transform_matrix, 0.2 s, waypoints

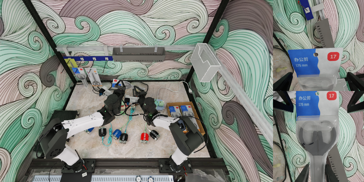R 419 -49 274, 87 47 13, 1 -29 96, 29. L 412 52 308, 100 -2 2, -3 -32 95, 95. Camera -108 -69 883, 64 1 -77, 0 -100 -1
right matrix: -0.488 0.009 0.873 0.419 0.834 -0.290 0.470 -0.049 0.257 0.957 0.134 0.274; gripper: 0.029
left matrix: 0.017 -0.025 1.000 0.412 0.947 -0.320 -0.024 0.052 0.320 0.947 0.018 0.308; gripper: 0.095

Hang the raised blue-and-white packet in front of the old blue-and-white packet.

right matrix: -0.489 0.018 0.872 0.418 0.832 -0.291 0.473 -0.049 0.262 0.957 0.127 0.274; gripper: 0.023
left matrix: 0.019 -0.017 1.000 0.414 0.957 -0.290 -0.023 0.052 0.290 0.957 0.011 0.302; gripper: 0.096
